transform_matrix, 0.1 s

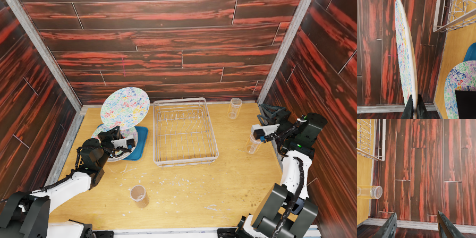R 383 -396 335, 86 50 -8, 7 5 100, 56. L 404 209 222, 97 -22 -10, -13 -9 -99, 5. Camera -110 -69 898, 64 0 -77, -2 -100 -2
right matrix: -0.500 0.068 0.864 0.383 0.866 0.046 0.498 -0.396 -0.006 0.997 -0.082 0.335; gripper: 0.056
left matrix: -0.210 -0.129 0.969 0.404 -0.970 -0.095 -0.223 0.209 0.121 -0.987 -0.105 0.222; gripper: 0.005

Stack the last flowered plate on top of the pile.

right matrix: -0.500 0.070 0.863 0.382 0.866 0.047 0.498 -0.396 -0.006 0.996 -0.084 0.335
left matrix: -0.347 -0.057 0.936 0.389 -0.938 0.002 -0.348 0.214 0.018 -0.998 -0.055 0.225; gripper: 0.000
